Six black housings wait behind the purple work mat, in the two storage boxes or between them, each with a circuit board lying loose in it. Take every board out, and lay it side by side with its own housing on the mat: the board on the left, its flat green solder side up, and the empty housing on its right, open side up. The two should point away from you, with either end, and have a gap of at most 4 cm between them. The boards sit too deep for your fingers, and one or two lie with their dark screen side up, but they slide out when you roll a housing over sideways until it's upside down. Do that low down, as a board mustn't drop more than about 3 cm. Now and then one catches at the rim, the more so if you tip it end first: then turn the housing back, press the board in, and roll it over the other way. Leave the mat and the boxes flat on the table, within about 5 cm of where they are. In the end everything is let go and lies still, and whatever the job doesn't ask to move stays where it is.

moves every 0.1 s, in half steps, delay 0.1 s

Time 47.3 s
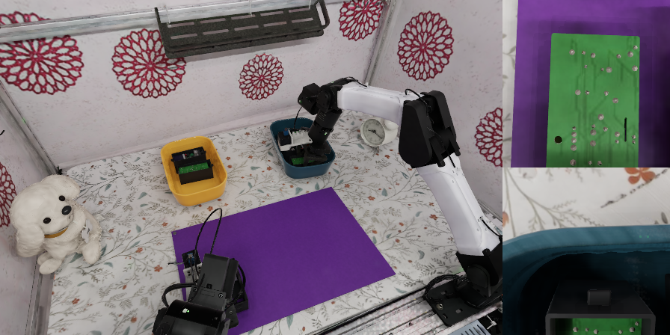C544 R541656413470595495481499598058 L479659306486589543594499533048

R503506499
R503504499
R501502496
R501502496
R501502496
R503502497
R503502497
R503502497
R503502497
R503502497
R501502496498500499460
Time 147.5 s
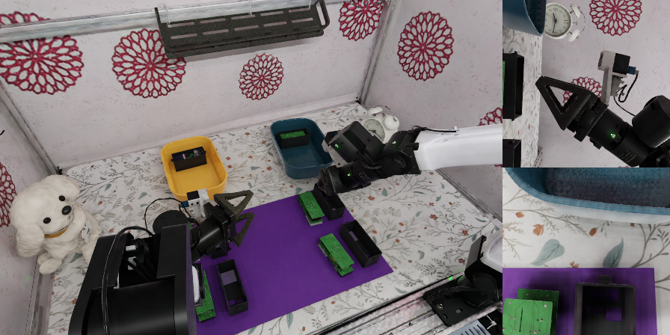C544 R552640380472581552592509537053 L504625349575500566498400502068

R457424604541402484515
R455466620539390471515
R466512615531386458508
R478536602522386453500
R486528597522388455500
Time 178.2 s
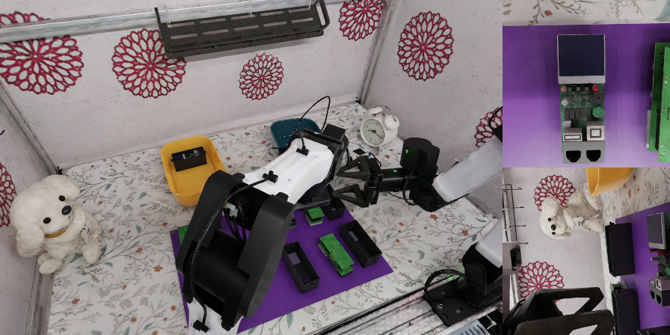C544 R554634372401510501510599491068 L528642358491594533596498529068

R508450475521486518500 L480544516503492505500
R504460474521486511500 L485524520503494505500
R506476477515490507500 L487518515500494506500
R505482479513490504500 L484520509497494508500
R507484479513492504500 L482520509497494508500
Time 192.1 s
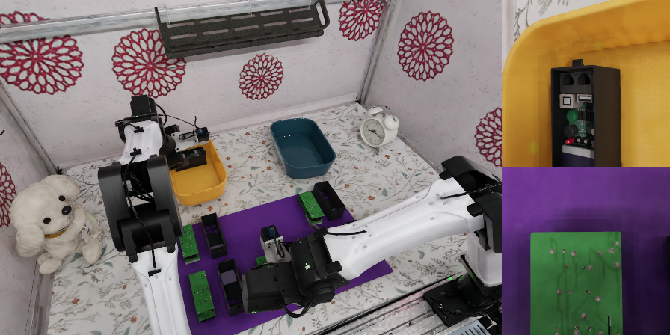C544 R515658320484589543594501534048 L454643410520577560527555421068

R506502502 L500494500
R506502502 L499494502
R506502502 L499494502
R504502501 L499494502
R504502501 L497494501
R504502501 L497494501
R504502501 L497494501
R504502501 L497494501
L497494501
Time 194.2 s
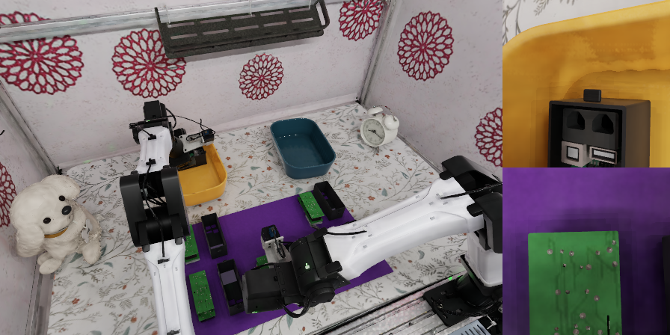C544 R516658320484589543594500534048 L455654420521578559531552420064

L497530514
L498526512
L499522510
L499522510
L499522508
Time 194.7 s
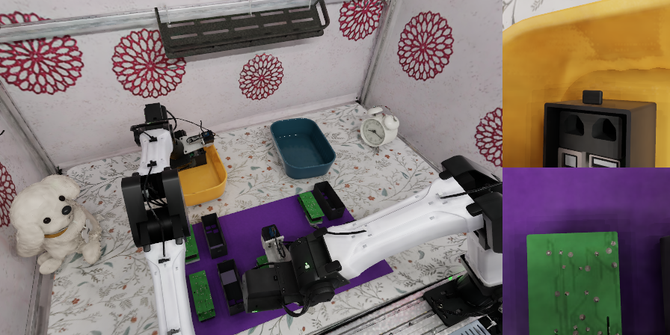C544 R516658321485589544594500534048 L455656421520578559531552421064

L499522508
L499522508
L500520506
L503514505
L503502503
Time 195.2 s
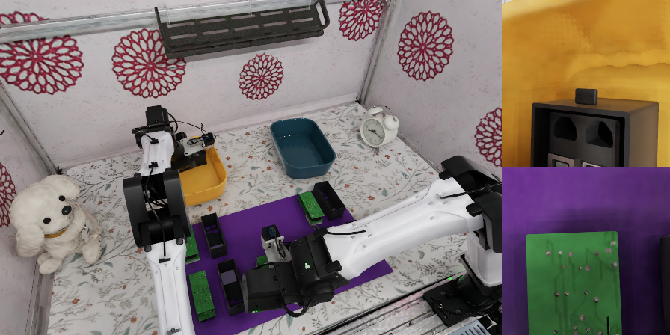C544 R516658321485589544594500533048 L454659422519579559531552421064

hold
hold
hold
hold
L500500500500500500460
L500500500500500500460
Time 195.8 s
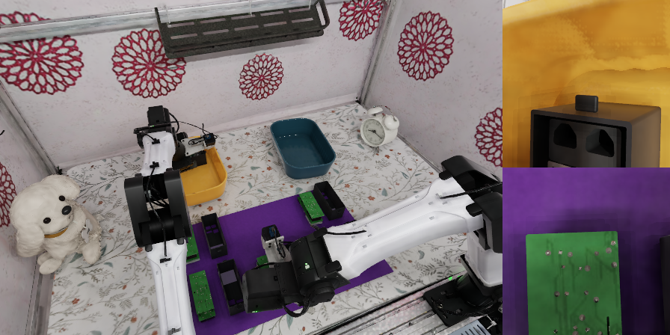C544 R516658321485589544594500533048 L455659422518578559531553421059

L500500500500500500460
L500500500500500500460
L500500500500500500460
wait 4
L500470500506500500490
L500440500510500501490
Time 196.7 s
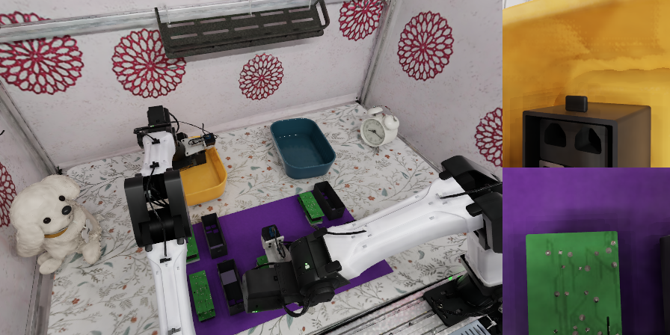C544 R516658321485589544594500533048 L455659422518578559531553421054

L503398492515498501490
L504358487519498500490
R496470499497500509500 L523310468517488487490
R492442497496500518500 L539270458518478472490
R479390493491496539500 L570286443510462446490
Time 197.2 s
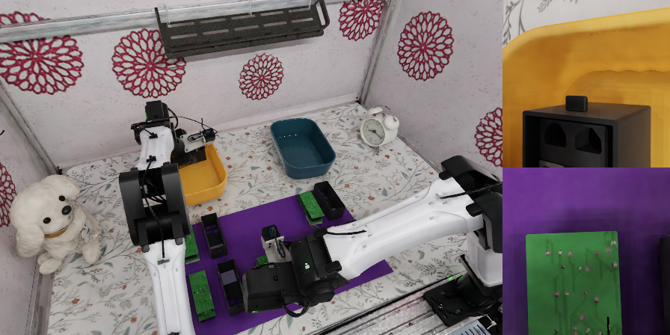C544 R516658321485589543594500534048 L456649419518578560536552423054

R464340488485494558500 L597322431500450424490
R456306500475486587500 L612386424486448409490
R455298514466480607500 L614428431479448404460
R477340537461474611536 L606444436479448404460
R482368542458466612536 L601442437479448406460
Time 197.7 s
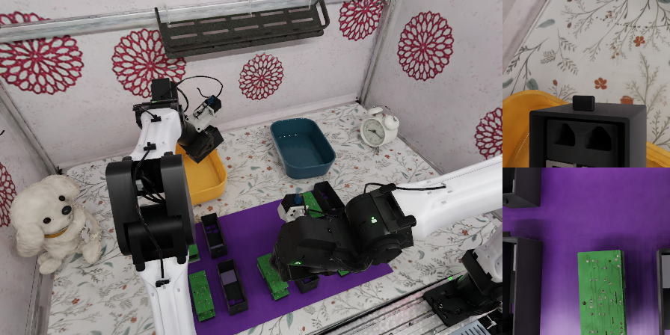C544 R519635324453582532587536534056 L473630404530574560575521437049

R486394542460460613519 L598430440483448408490
R489398539462456614500 L601418445487448407490
R496392543465454617500 L600418447489448408490
R505380548468454620500 L599422449488448405490
R517392556473460613500 L596426452488448405490
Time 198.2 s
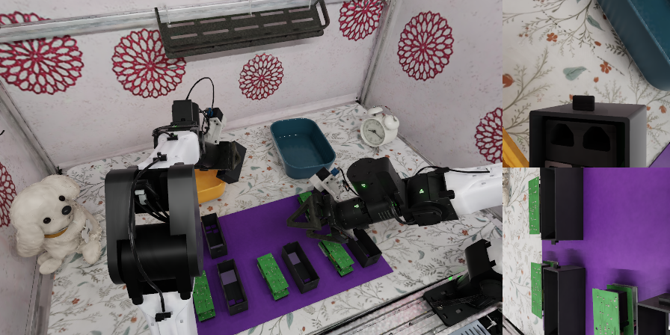C544 R529634341417554508555581519084 L492632388546568557589465471049

R527406558475462606500 L592426453488448405490
R526428566481476588500 L587428453487450407490
R531438578483488575500 L585428455490450410490
R524432561497494560500 L577448458491460427490
R516422535509492549500 L568468460491470444490
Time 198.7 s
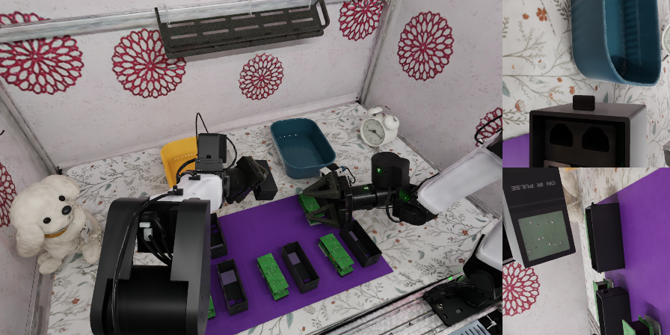C544 R536638360402519499519598493084 L510633373557555561563423511049

R503422503518490535500 L544464481499480464490
R499430491518490527500 L525458496508486477490
R499442489518490521500 L509444510515492486490
R499452491518492516500 L499438515520494492490
R499458491516494514500 L498442512521496494490
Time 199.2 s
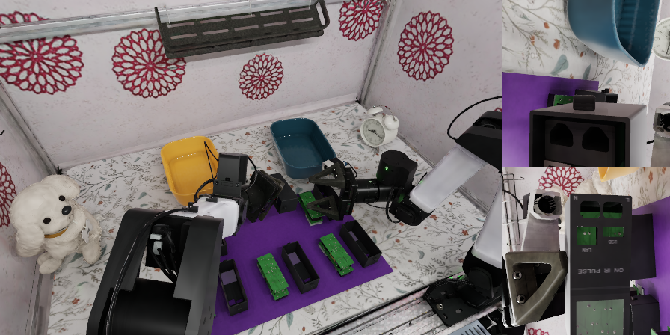C544 R537633363400507498507599492084 L519637367560552561546415527049

R500460494515494513500 L499444510520498496490
R499462496515496513500 L499446508520500498490
R499468497511496510500 L499448508520500498490
R500476500510498508500 L499454508517500499490
R500484500505500504500 L500472506513500500490
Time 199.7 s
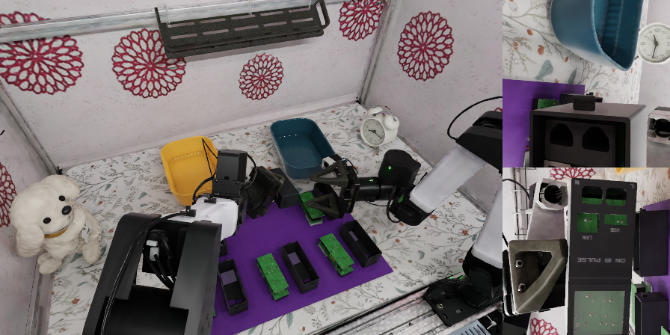C544 R537630362400502496503600497084 L519632368560548564544413523049

R499488502 L499490504
R499494502
L498504499
R499502504 L498504499
R499502502 L498504499
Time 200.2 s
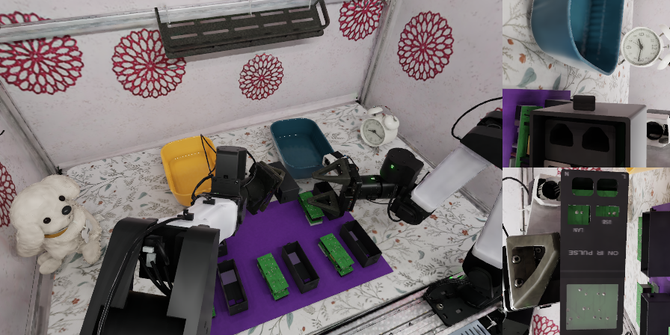C544 R537628362400501496501600499084 L519629369560545566544412519049

R499502502 L498504499
R499502502 L498504499
L498504499
L498504499
hold
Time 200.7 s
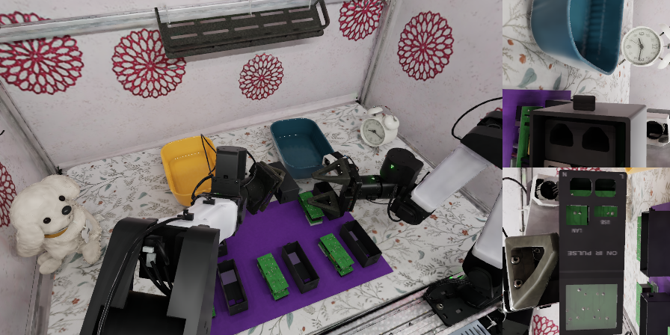C544 R537628362400501496501600498084 L519629369560545566544412519049

hold
hold
R477508511499504497500
R455516521497508497500
R430518521497506497500
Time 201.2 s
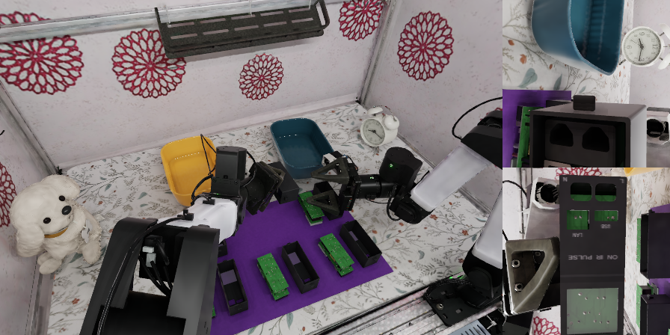C544 R536627363400501496501600499084 L519629369560545566544412519049

R414528511494504494500
R432524500496500494500
R456516494497498497500
R480518496497500495460
R491522497497500495460
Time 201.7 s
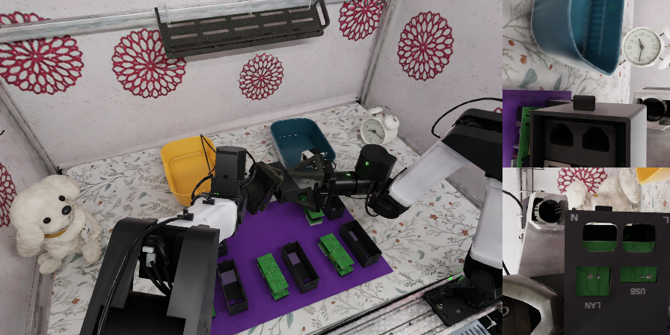C544 R523627364400500495500600499074 L519629369560545566544412519049

R494522498497502495460
R495512496501500498460 L501506498
R495510496500500500460 L501506498
R495510496500500500460 L501506498
R495510496500500500460 L501506498
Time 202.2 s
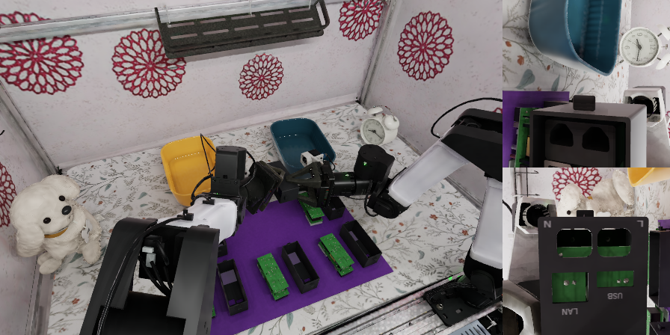C544 R523628365400502496502600498042 L519629369560544566544412518049

R499506496 L501506498
R503502497504500501490 L503504499
R503500497 L503502499498500499520
R503500497 L503502499498500499520
R504500495 L502502501498500499518
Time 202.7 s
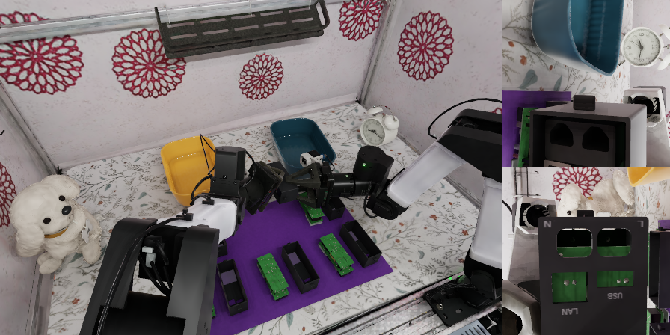C544 R523629364400502496502600498042 L519629369560545566545412518059

R505498497
R507498498
R505496497
R504494499 L488500479498504499500
R502492501 L476498458498510499500
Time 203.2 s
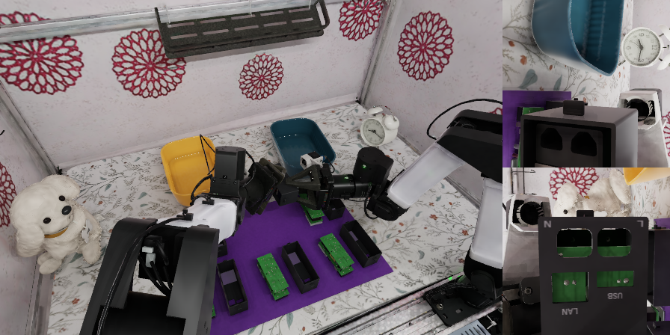C544 R523630364400502496503600498042 L519629369560545566544412519068

R489518503505506491490 L446492427498514499500
R476546502509514480490 L419486407503514499500
R463596483515514456490 L405488388504514499500
R454634468519512437490 L405498373504514499500
R464640469522506423490 L414508368503514499500
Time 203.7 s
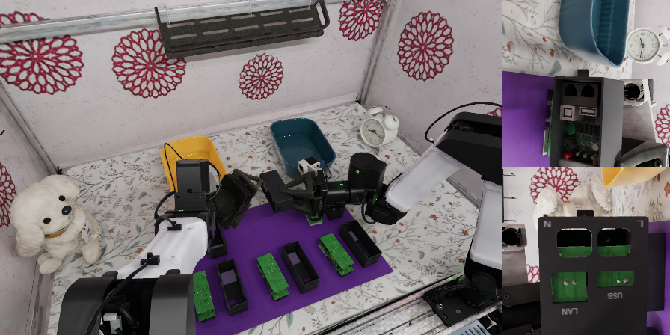C544 R519637361401513500513599503042 L502627356560544567544412519068

R480634478525502420490 L420512368501512496500
R493590496524502430490 L426516393501506496500
R501550503521502444490 L432518414501500498500
R503522505516502453490 L456514443501502498500
R500502500516502459490 L475504462503502499500
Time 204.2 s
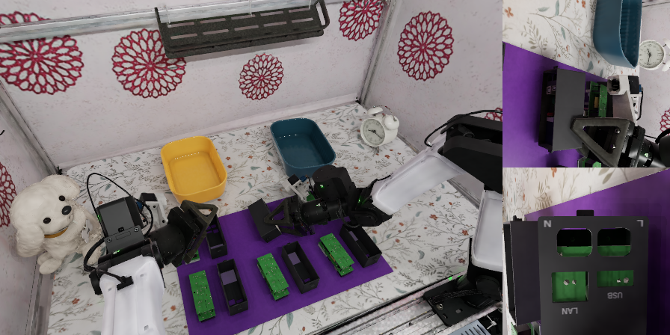C544 R514655356414550504550585516042 L480628338554543572543412520068

R499498497513500460490 L499496477503508497500
R504500495512500458490 L507492485503508497500
R509504497511502453490 L510490491505508497500
R514510496510502451490 L508488494505506497500
R521520494511502442490 L506488496505506497500
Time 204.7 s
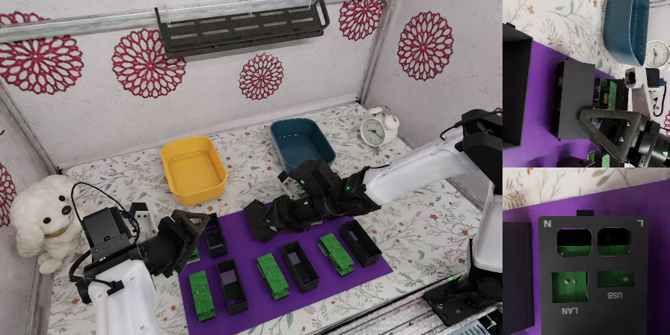C544 R511654356427567509567570524042 L478629335554544571543412521068

R527528494513504437490 L506488496505504497500
R529530495515504429490 L505488497505504497500
R534532492515504425490 L503490499
R534530492515504425490 L502494501
R536528493516504427490 L500496500
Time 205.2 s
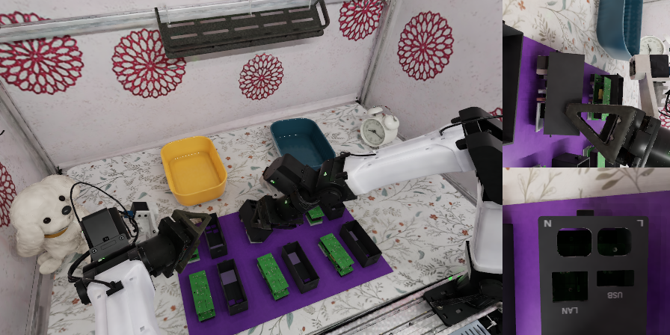C544 R507652355448584518584545531042 L478628334557542571542411519068

R539526492515504429490
R539524492514504433490
R537522491512504439490
R533520490511504442490
R528516491510504453490
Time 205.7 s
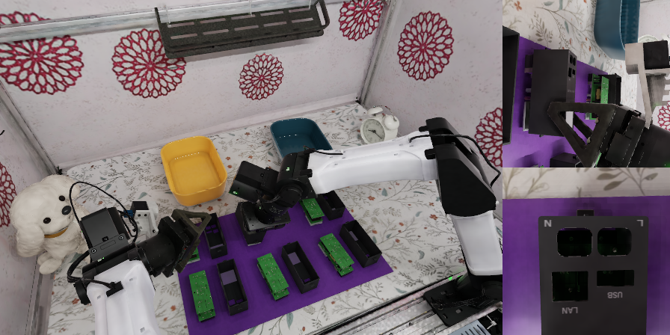C544 R503653354475593527593515534042 L479627334557542571542411518068

R524512491507504460490
R522508491503504472490
R514502490502504482490
R520502492501506485490
R522504492500506487490
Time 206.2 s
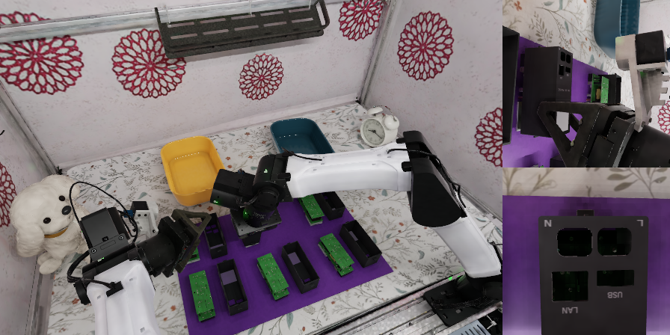C544 R500653353485594531593503536042 L479627334557542571542411518068

R524496498499506489490
R523488501499506491490
R523488501499506491490
R523488501499506491490
R522490499499506491490
R522490497499506491490
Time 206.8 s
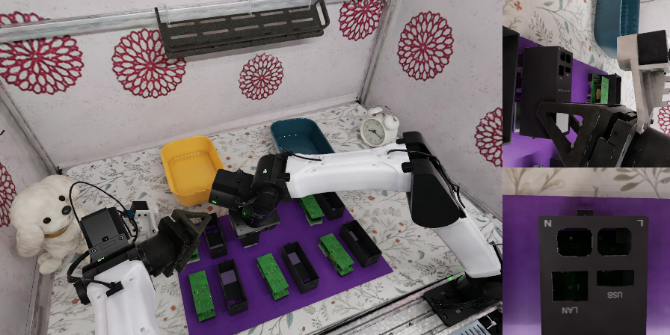C544 R500652352484594531593503536042 L479627334557542571542411518068

R522490497499506491490
R522492499499506491490
R523494499499506491490
R522500499499504489490
R522504499499504491490
R520504498501502492490
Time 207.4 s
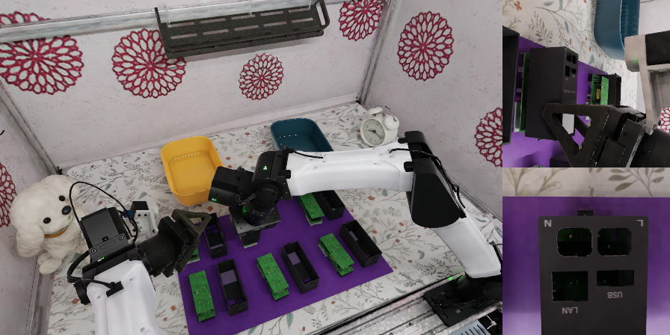C544 R500650352485594531594503535042 L479627334557542571542411518068

R515508499501502492490
R513508500500500494490
R513506500500500494490
R508506501
R509506499
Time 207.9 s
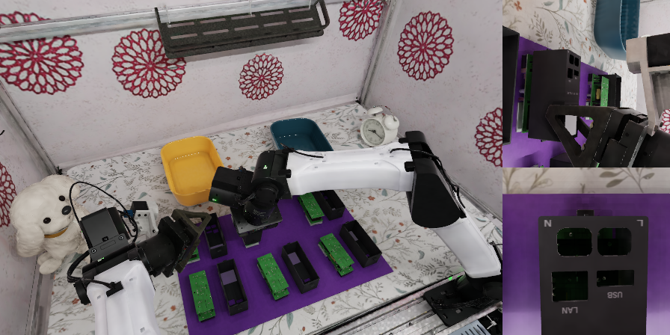C544 R501650352487594531594502534042 L479627334557542571542411518068

R509506499
R506506500
R500506500
R498504499
R498504499
